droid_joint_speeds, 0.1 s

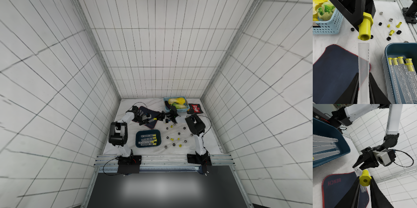R joints 35 125 70 51 -78 -64, 330 69 160, -30 95 -1, 48 16 86, 21. L joints -4 99 65 -46 49 76, 320 151 113, 5 -76 -65, -100 -8 1, 18. Camera -126 69 923, 64 0 -76, -1 -100 0

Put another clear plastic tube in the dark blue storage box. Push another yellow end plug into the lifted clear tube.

[0.01, 0.04, -0.01, -0.10, 0.01, -0.05, 0.94, 0.00, 0.00, 0.00, 0.00, 0.00, 0.00, 0.96]
